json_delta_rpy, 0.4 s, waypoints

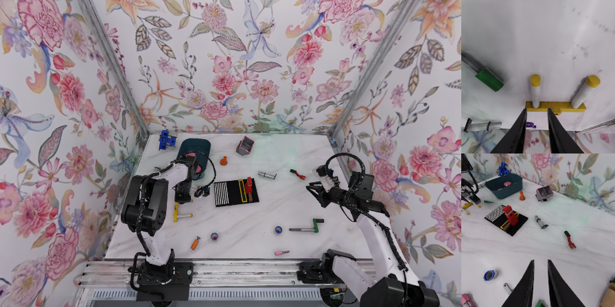R 272 -258 187, 65 51 -57, 62 -78 0, 20. L 291 288 38, -2 26 -96, -99 -12 -1, 32. Camera -124 71 882, 63 -1 -77, 0 -100 1

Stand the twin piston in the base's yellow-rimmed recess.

{"right": {"rotation": {"roll": -0.6, "pitch": 0.0, "yaw": -0.4}}, "left": {"position": {"x": 2.0, "y": 4.0, "z": -22.0}, "rotation": {"roll": -0.3, "pitch": 0.2, "yaw": 0.2}, "grip": 0.35}}
